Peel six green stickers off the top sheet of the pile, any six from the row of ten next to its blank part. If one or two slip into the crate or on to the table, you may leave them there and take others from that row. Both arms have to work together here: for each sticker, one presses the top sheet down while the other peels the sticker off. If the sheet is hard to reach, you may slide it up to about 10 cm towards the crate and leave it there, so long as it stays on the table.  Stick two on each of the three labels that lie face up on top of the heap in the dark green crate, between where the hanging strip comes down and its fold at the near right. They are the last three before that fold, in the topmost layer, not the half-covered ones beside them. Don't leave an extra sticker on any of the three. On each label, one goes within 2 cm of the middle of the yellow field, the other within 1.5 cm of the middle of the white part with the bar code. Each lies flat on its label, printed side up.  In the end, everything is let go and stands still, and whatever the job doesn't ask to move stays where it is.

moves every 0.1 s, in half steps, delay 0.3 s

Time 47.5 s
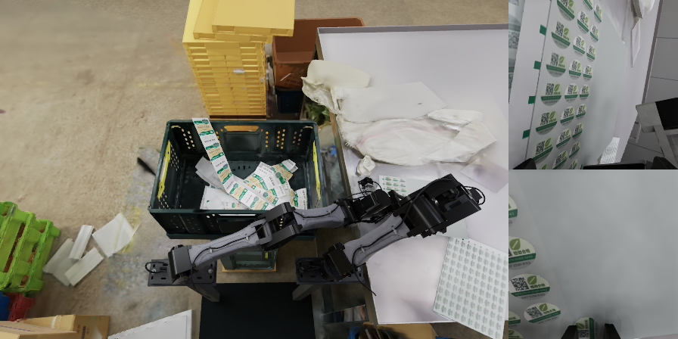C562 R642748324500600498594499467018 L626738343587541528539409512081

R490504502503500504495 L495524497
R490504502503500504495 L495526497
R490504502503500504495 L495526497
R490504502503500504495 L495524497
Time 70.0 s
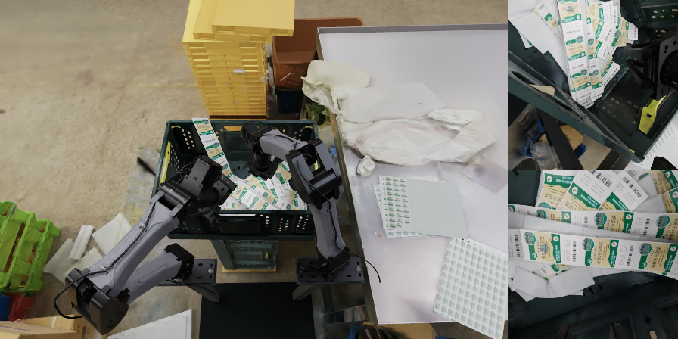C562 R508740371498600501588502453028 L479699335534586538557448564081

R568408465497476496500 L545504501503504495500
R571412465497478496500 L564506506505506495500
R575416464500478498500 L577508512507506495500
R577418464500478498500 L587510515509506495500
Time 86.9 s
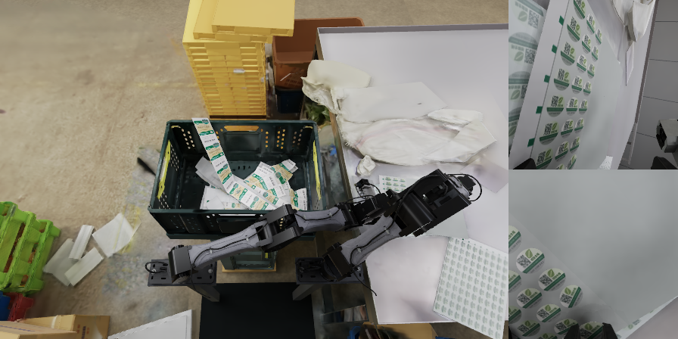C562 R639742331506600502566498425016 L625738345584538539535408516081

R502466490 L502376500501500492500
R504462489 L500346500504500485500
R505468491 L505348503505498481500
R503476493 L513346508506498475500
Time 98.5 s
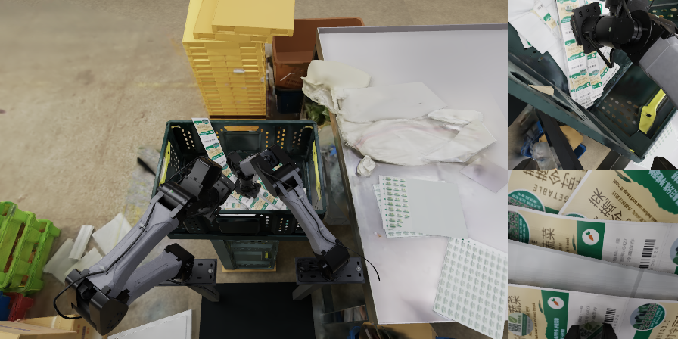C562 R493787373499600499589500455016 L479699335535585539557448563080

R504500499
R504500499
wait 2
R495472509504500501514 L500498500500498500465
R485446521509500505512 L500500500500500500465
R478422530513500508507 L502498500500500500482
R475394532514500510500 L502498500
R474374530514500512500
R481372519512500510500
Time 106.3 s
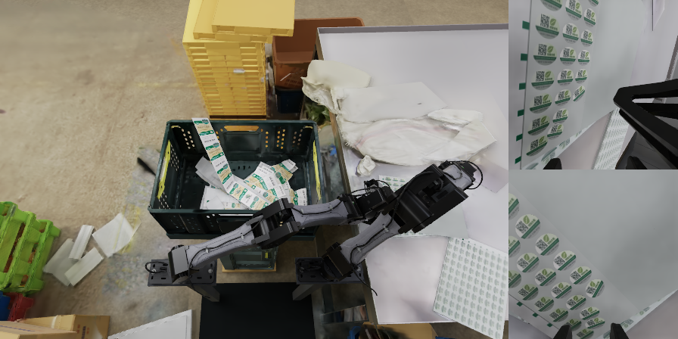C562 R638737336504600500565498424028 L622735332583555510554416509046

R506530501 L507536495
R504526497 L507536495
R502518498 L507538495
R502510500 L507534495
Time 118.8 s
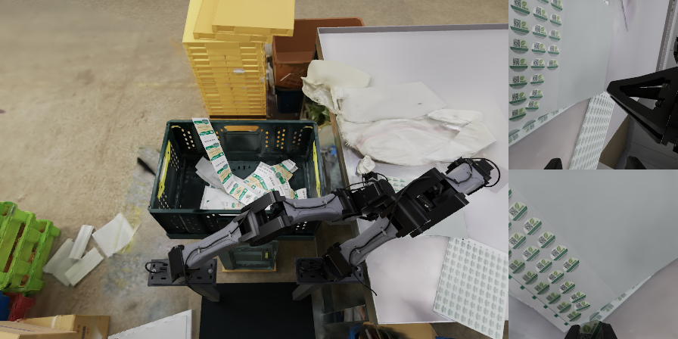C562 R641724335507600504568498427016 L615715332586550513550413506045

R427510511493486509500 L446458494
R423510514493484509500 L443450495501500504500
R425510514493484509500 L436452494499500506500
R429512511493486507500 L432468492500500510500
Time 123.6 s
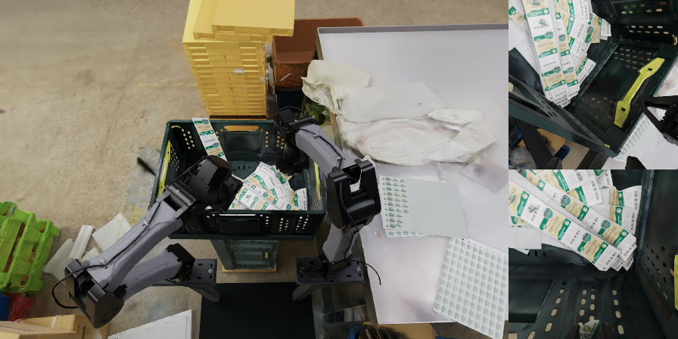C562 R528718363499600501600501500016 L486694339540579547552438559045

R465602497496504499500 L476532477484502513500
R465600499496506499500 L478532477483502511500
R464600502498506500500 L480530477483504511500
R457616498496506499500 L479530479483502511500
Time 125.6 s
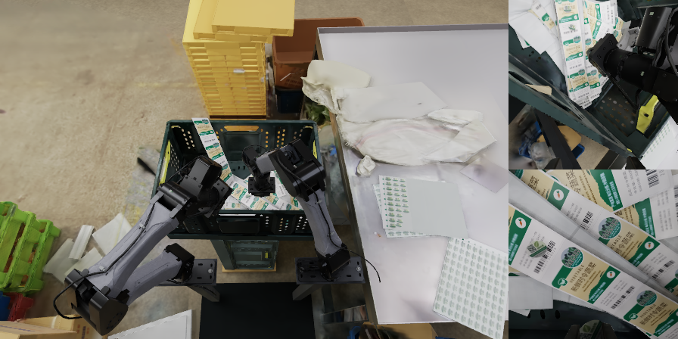C562 R508772365500600499600500499016 L479699335535585539557448564045

R494568487
R495562483
R495554483
R495552483
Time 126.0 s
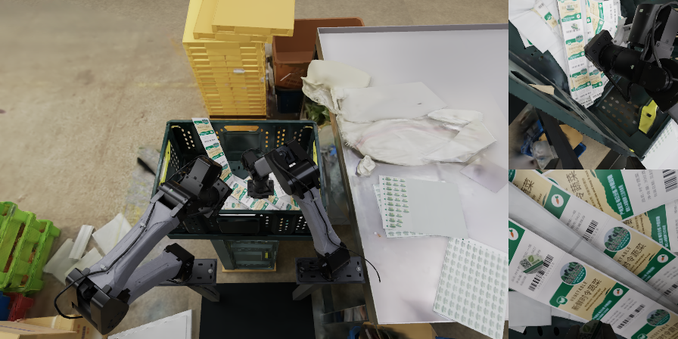C562 R507778367500600501600500499016 L479699335535586538557448564045

R495552483
R497554480496504499500
R497556480496504499500
R499550478496504499500
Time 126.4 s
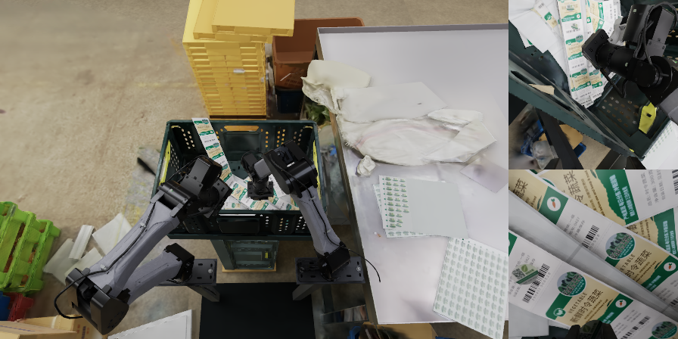C562 R507780367499600501600501499016 L479699335535586538557448564045

R499544478
R499538478
R499538478496502499500
R500538476494502499500
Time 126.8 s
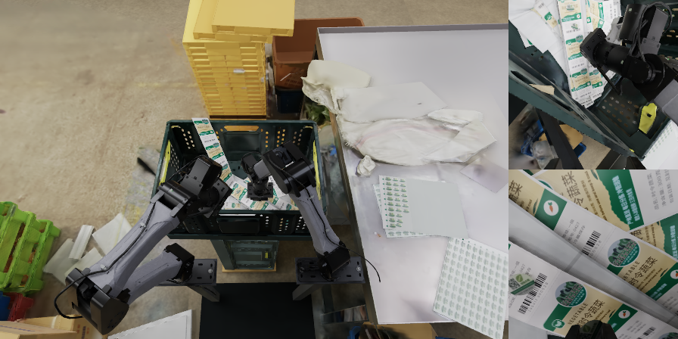C562 R506783367499600501600501499016 L479699335535586538557448564045

R501532478494502499500
R502518486
R499506494
hold
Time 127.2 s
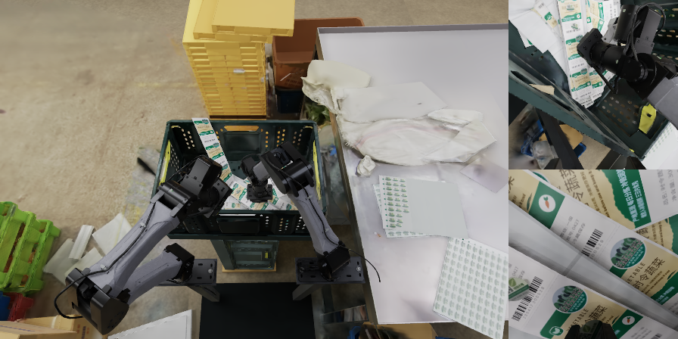C562 R506786366500600500600500499016 L479699335535586538557448564045

hold
R501500496
R501500496
R503500495
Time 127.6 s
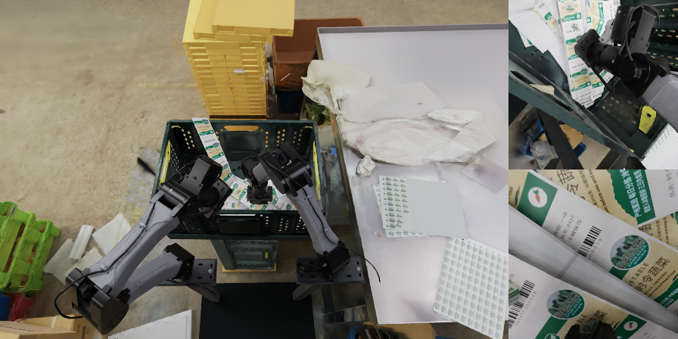C562 R506787365500600500600500498016 L479699335535586538557448564045

R503500495
R503502495
R503500495
R503500495
R503500495
R495474509504500501514
R485448523509500505513
R477424534513500508507
R475396536516500510500
R475380534516500510500
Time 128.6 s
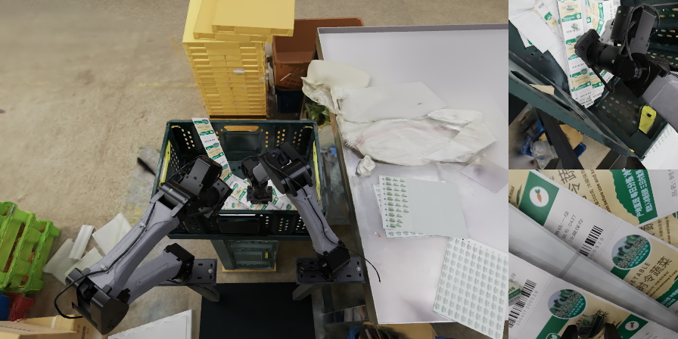C562 R506787365500600500600500498028 L479699335535586538557448564045

R481380523513500508500
R502388502505500503500
R522396483498500498500
R529410475495500495500
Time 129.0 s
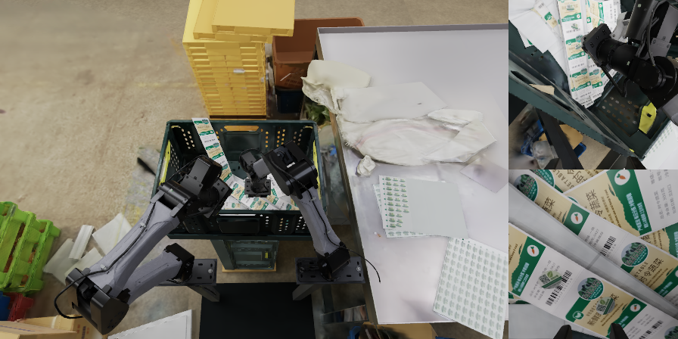C562 R503776370495600507600505498028 L479699335535586538557448564045

R541412476493500495500
R551414476493500493500
R559418477493500493500
R560412483495500495500
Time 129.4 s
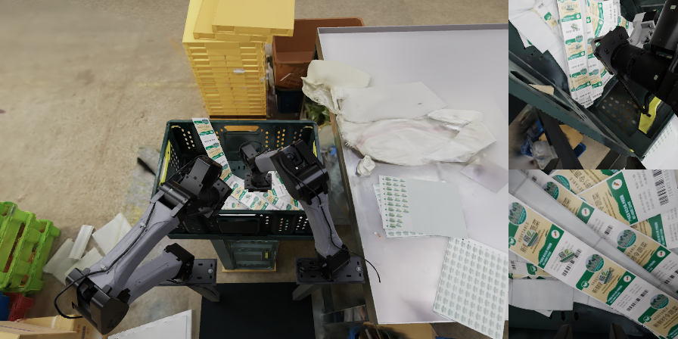C562 R504761368495600507600505498028 L479699335535586538557448564045

R560408483495498495500
R558406483495496497500
R558404483495496497500 L516502498502502500500
R558402481495496497500 L534504497502506498500
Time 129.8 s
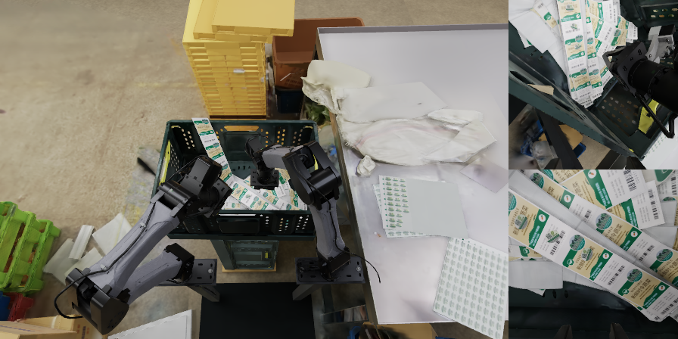C562 R510752366497600504600503496028 L480699335535586538557448564045

R556402481495496495500 L546504497501506496500
R554400484497494496500 L559508501503506495500
R551396490 L571508501505506495500
R548390497502496500500 L582508504507508493500
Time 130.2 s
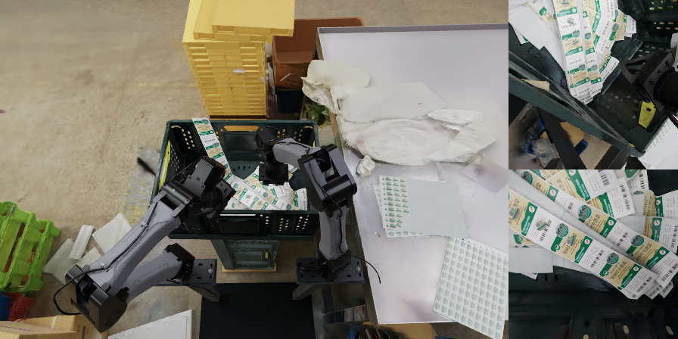C562 R518740364498600502600502496028 L483699335537585537559448561045

R536408500 L558506507505502493500
R542414498 L558502511507500493500
R554420494500498500500 L566502508507502493500
R566412494 L583504503507506493500
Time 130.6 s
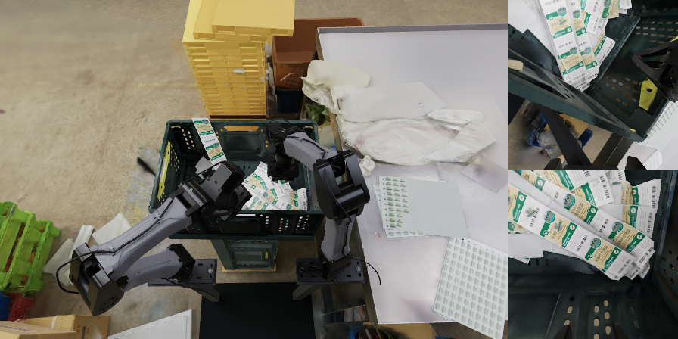C562 R525729363500600499600500496028 L495701333543584533564446555045

R552420498504500499500 L566498508507502491500
R558428493506500499500 L571488513510502488500
R569440489504502499500 L579484514510504486500
R587442489504504499500 L595488510510508486500
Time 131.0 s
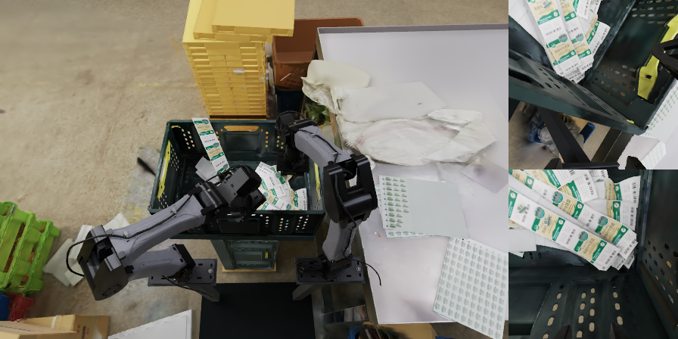C562 R533721362500600497600500494028 L506704331546584530567445550045

R571450491506504501500 L573488511508504489500
R569460487506502499500 L574486509508504489500
R575472484504502499500 L580486510508506487500
R588478482504504499500 L596490505508510487500
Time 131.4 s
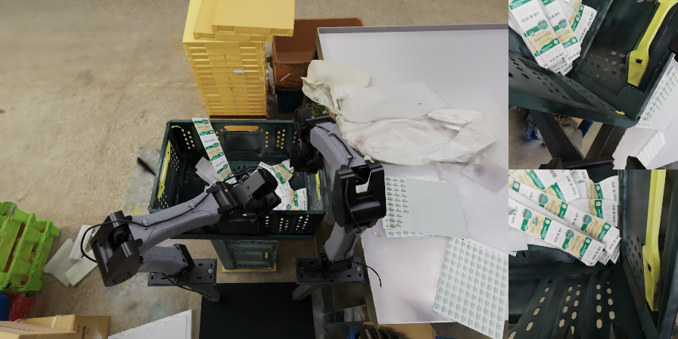C562 R543715362500600497599500489028 L517706331550581529568442545045

R574482481 L574490507508506489500
R570484479502502498500 L576488505508508489500
R572484479502502498500 L583488503508510487500
R585486477502506498500 L598492503508514487500
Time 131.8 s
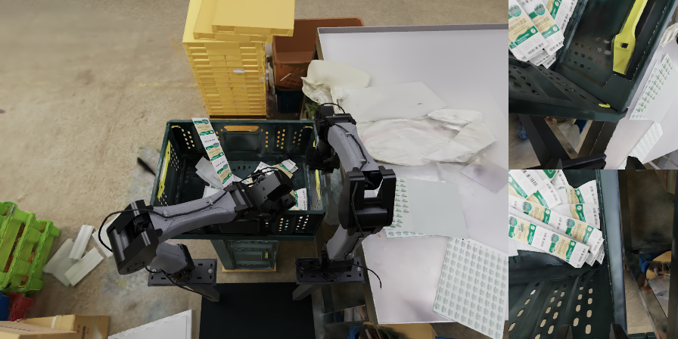C562 R556713362499600499599500483028 L529707331555579527569439540045

R571486477 L579492500506512489500
R567488476504504497500 L579490498506514489500
R571490477506506497500 L587488497508516489500
R583490477506510497500 L600494495508520487500
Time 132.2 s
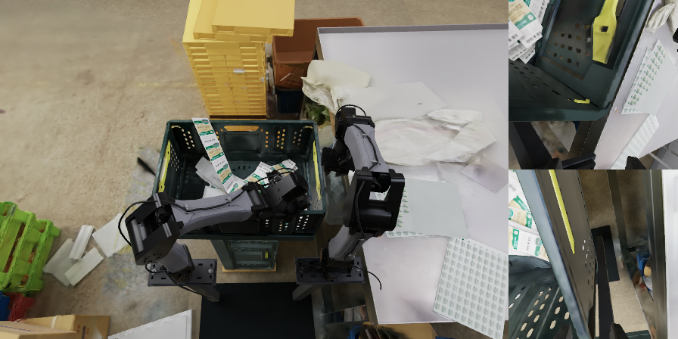C562 R569714360499600498597500475028 L542708331560576525568435534045

R570488483508508497500 L580496494506516489500
R567492486507508495500 L578496492504516489500
R573498485509510495500 L584494491506518489500
R586502483509514495500 L602494490506520489500
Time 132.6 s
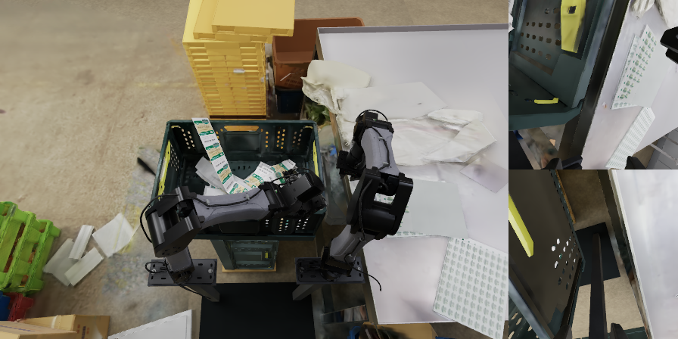C562 R581714356498600497595501468028 L554709331564573522568432528045

R571502487507512495500 L579498490507518491500
R569504489507512493500 L577502490505516491500
R573510489505514493500 L580506492505516491500
R589516484505518493500 L598508493506518489500
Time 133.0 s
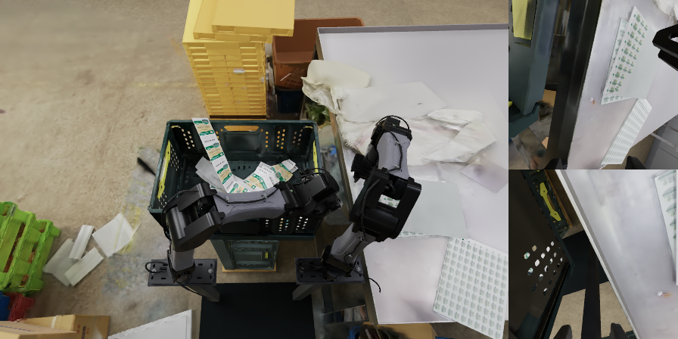C562 R590715353499600498592501460028 L565709331568571520567430523045

R575512486503514495500 L577508490505516491500
R573510491505514493500 L573514491505514491500
R580506494507514491500 L576516496504512489500
R594506494509518491500 L591522498504512487500
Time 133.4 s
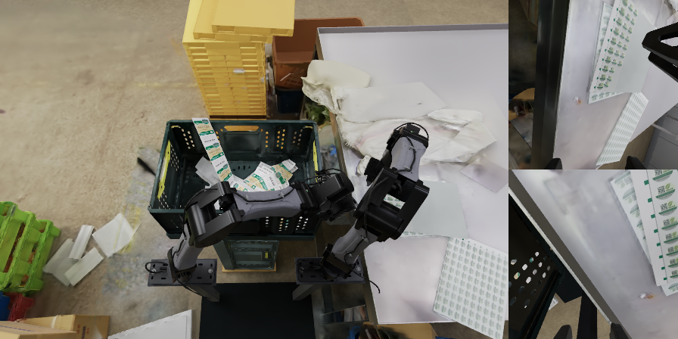C562 R602718349499600499586501449028 L578712330572568516566427516045

R585498497509514491500 L572520495503510491500
R587496501508514489500 L568522494503510491500
R591496500508516489500 L568522498503508491500
R603500496508518489500 L579528500504508489500
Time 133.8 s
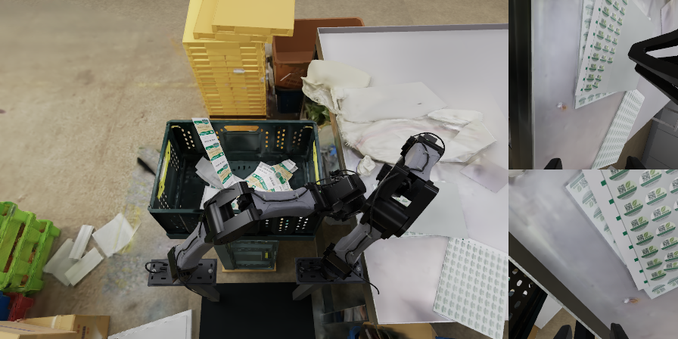C562 R612722345498600498580501440028 L589716331574566513564424513045

R586498495506516489500 L562528496503506491500
R582506495506514489500 L558532495503506493500
R582516495506514489500 L560530497503506491500
R592526494506516489500 L569530502502506490500
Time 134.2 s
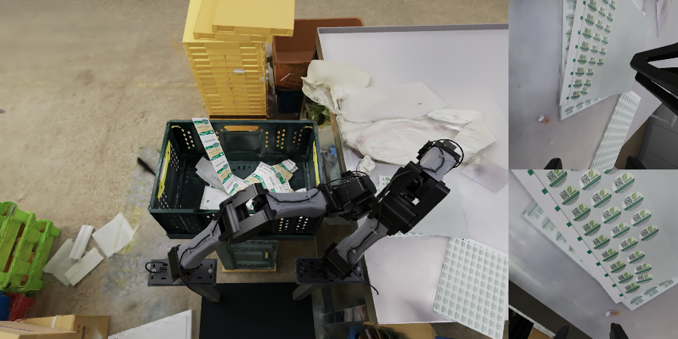C562 R622724344499600499574501433028 L597718332577563513562422511045

R584544493506514489500 L567536500503506491500
R569556502506508487500 L562538498501506494500
R554556508506504487500 L554534494501506494500
R542560508504502489500 L551538492501506496500
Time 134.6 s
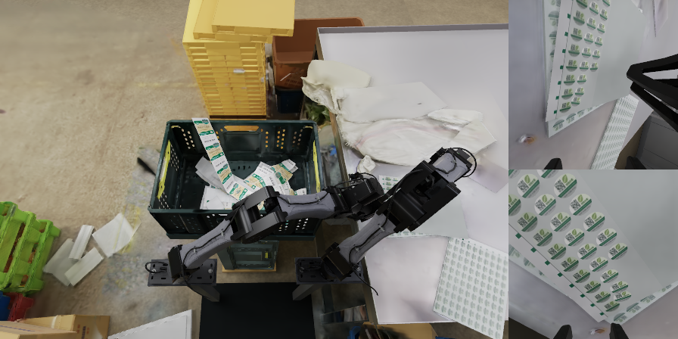C562 R631729341499600500568501427028 L606723333579560512559420510045

R531566501503500491500 L551546490
R526546498503500491500 L552564484
R522524497503500491500 L541578477499504504500
R522504499503498491500 L523576476497504509500
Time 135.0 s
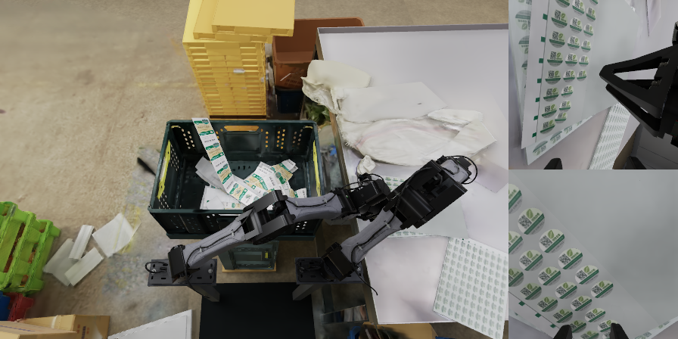C562 R637740342501600501566500424028 L617726335583555512554416508045

R520498499503498493500 L509574478497502509500
R516498496 L504562485499500506500
R516498496 L504546489
R514498496 L505544491
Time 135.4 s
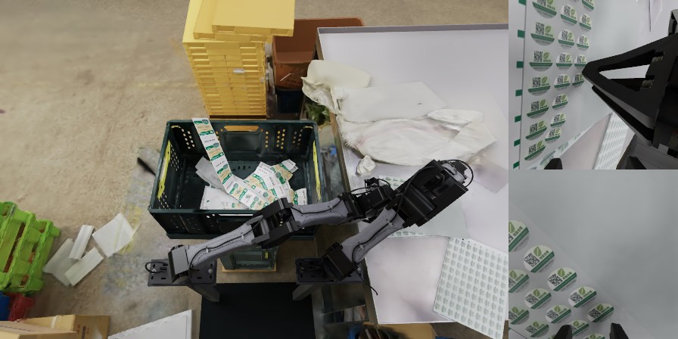C562 R638744342502600502565500424028 L622735333583555510554416507045

R508498499 L505540491
R504498501 L505534493
L507532493
L505538493
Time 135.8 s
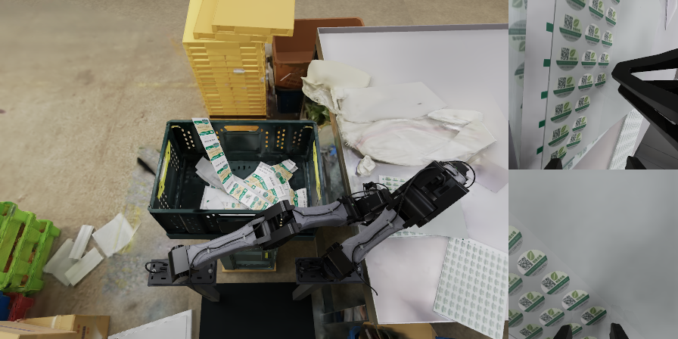C562 R639744341503600503566500425028 L622740332582557510556418508045

L505544493
L503544493
L503538493
L505528493
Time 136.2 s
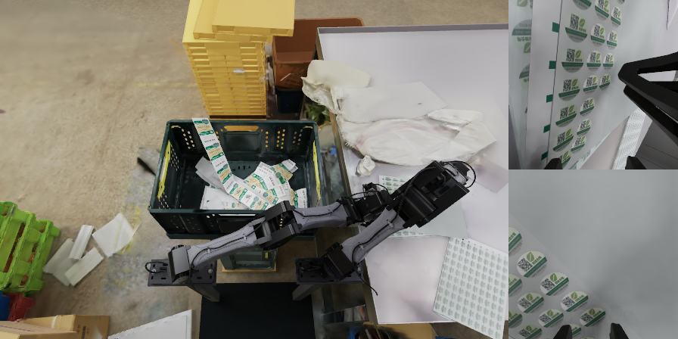C562 R639744342503600503566500425028 L622741332582556510555417507045

L503526493
L503528491
L503526493
L503526493
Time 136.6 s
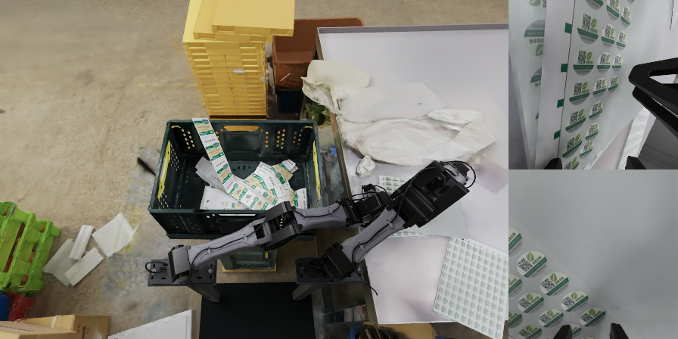C562 R639744342503600503566500425028 L622743332582556510555417507045

L501526494
L499526494
L495526495499500506500
L493524495497500507500
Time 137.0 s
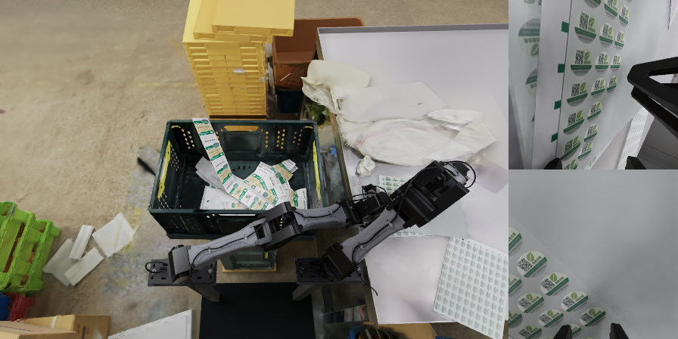C562 R639744342503600503566500425028 L623743332584554510553416507045

L491524495497500509500
L491524495497500509500
L491524495497500509500
L489524496497500509500
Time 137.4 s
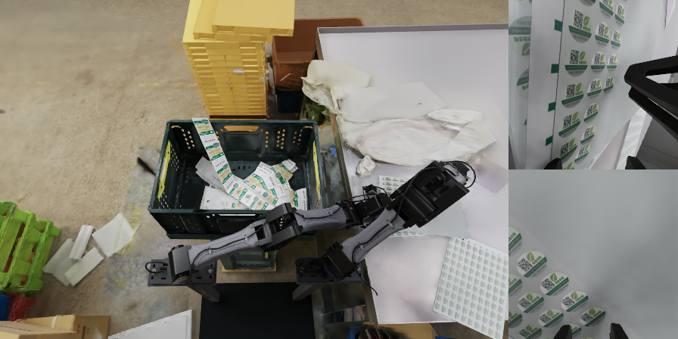C562 R639744342503600503566500425028 L624743332584553511553415506045

L489524496497500509500
L489524496497500509500
R499508496498502500500 L489522496497500509500
R497516492496502503500 L489522496497500509500
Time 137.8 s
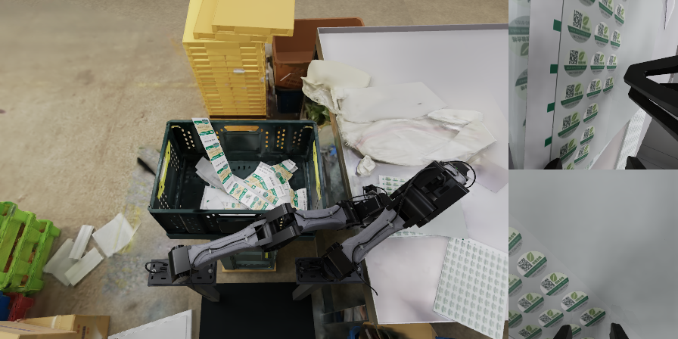C562 R639744342503600503566500425028 L624743332584553511552415506045

R495520493 L491520497497500507500
R493524491497500505500 L491520497497500507500
R493526491495500507500 L491520497497500507500
R493526491495500507500 L491520497497500507500
R493526491495500507500 L491518497497500507500
R493522491497500505500 L491518497497500507500
R495514493 L491518497497500507500
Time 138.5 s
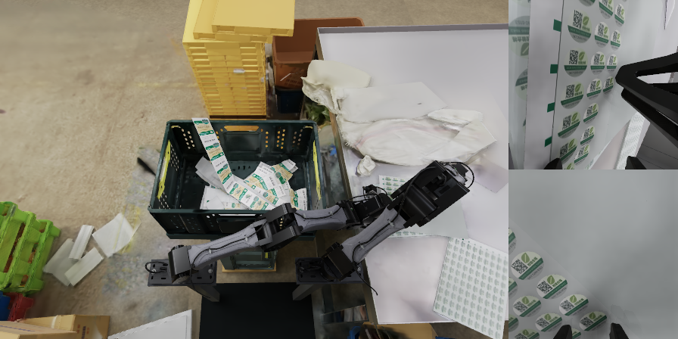C562 R639746341501600501566500425028 L624743332584553511553415506045

R497512494 L491518497497500507500
R497510494 L491518497497500507500
R497510494 L491518497499500506500
R497510494 L493518497499500506500
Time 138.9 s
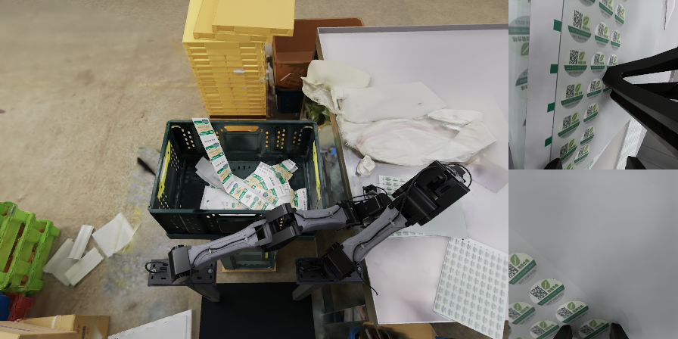C562 R638748341499600500566501425028 L624743332584553511553415506045

R497512494 L491518497499500506500
R497510494 L493516497
R497510494 L493518497499500506500
R497508494 L493516497
R497508494 L493516497
R497508494 L493516497
R497508494 L493516497
R497508494 L493516497
R495508495 L493516497
R495508495 L493516497
R495506495 L493516497
R495506495496500503495 L493516497
R495506495496502503495 L493518497
R497506494496502501495 L493516497
R499506492496502501495 L493516497
R499506494496502499495 L493516497
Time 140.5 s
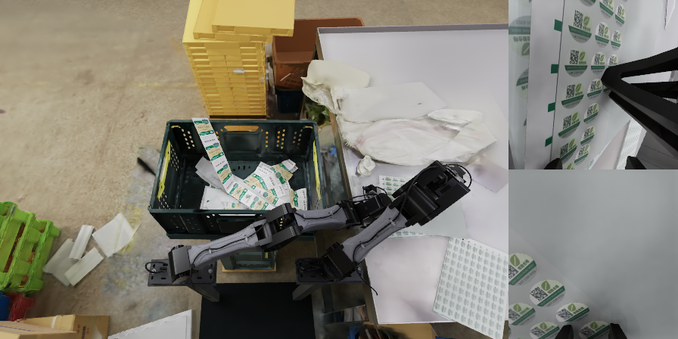C562 R638748341499600501566502425025 L624743332584553511553415506045

R499506494496502501495 L493516497
R499506494496500501495 L493516497
R497504494496500501495 L493516497
R497504496498500500495 L493516497
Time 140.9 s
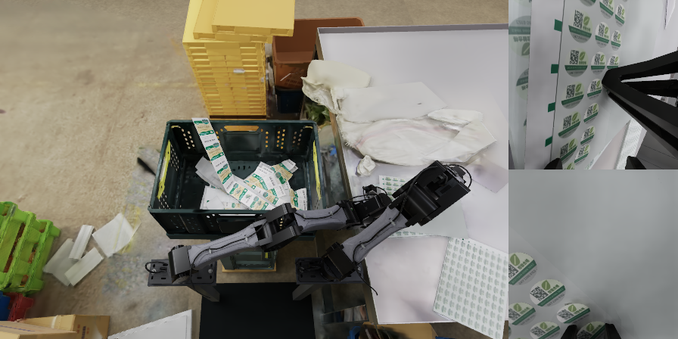C562 R638748341498600501566502425019 L624743332584553511553415506045

R497504496498500500495 L493516497
R497504496498500500495 L493516497
R497504496498500500508 L493516497
R497504496 L493518495
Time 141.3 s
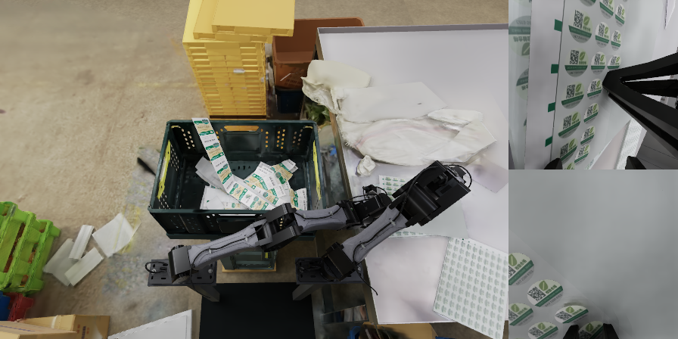C562 R638748340499600501566501425017 L624743332584553511553415506045

R497504496 L493516497
R497506496 L493516497
R497504496 L493516497
R497504496 L493516497
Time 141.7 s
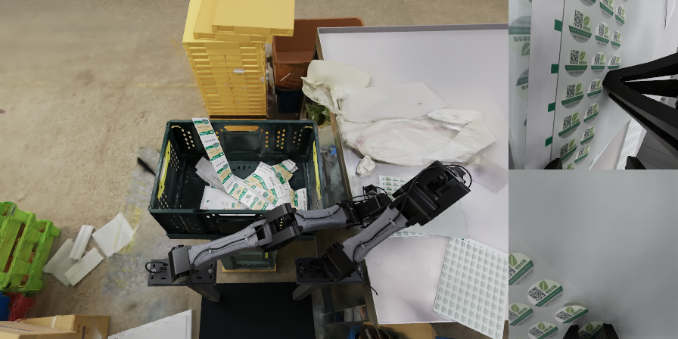C562 R638748340499600501566501425017 L624743332584553511553415506045

R495504497 L493516497
R497504496 L493516497
R497504496 L493516497
R497504496 L493516497
R497504496 L493516497
R497504496 L493516497
R497504496 L493516497
R502494498500500498500 L493516497
R504482501501500494500 L493516497
R509470505503500491500 L493516497
R513458506504500489500 L493516497
R513454508506500487500 L493516497
R515450508506500487500 L493516497
R516450510506500487500 L493516497
R516452510506500487500 L493516497
R516452510506500487500 L493516497
R518450509506500487500 L493516497
R518450509506500487500 L493516497
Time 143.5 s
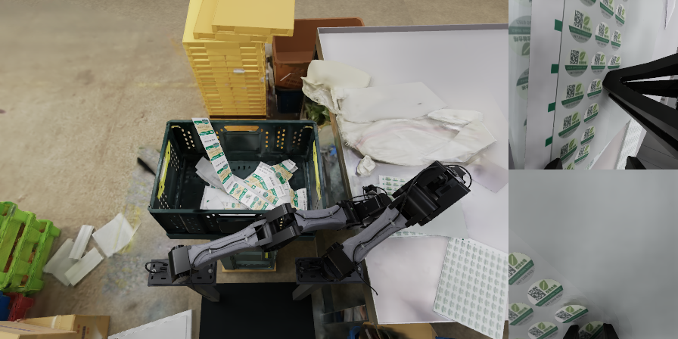C562 R638748340499600501566501425017 L624743332584553511553415506045

R518452509506500487500 L493516497
R514454510506500489500 L493516497
R509464509505500491500 L493516497
R503480508 L493516497
R499494504 L493516497
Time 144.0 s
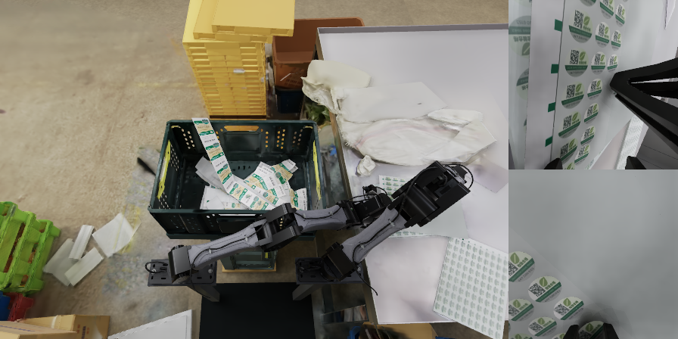C562 R640745341503600502566500425017 L624743332584553511553415506045

R496500503 L493516497
L493516497
L493516497
R502488500 L496502499498500502500
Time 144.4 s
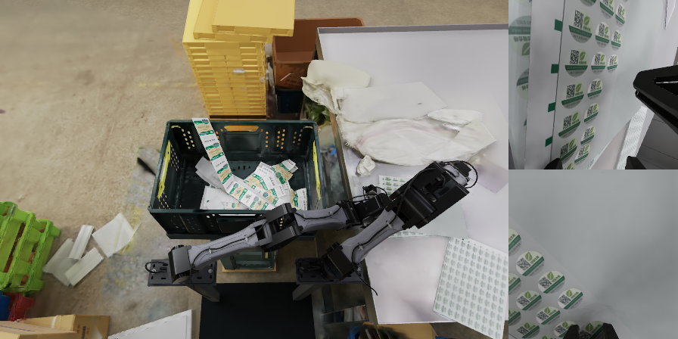C562 R640742341506600503566499425017 L624743332584553511553415506045

R506474497 L498486498500500500500
R510462497 L500458502500500498500
R516450500 L501428506501500496500
R518450497 L501414508501500494500
R515450494 L500388512503500491500
R513450492 L500358516506500485500
R509462495 L507360517505500481500
